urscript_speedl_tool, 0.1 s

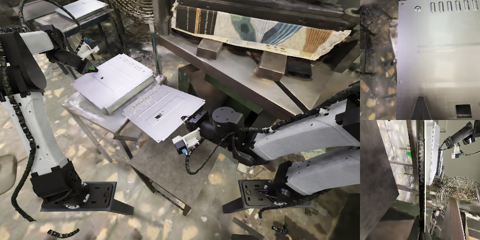R 19 460 315, -70 33 63, -26 -94 21, 2. L -403 496 623, 37 80 47, 76 3 -65, 0. Camera 561, 1 83 56, 100 -1 0

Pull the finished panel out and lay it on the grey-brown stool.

speedl(in_tool([0.000, 0.000, 0.000, 0.00, 0.00, 0.00]), a=5) # right
rq_move(255) # right
speedl(in_tool([-0.002, 0.002, -0.002, 0.00, 0.00, 0.00]), a=5) # left
rq_move(254) # left
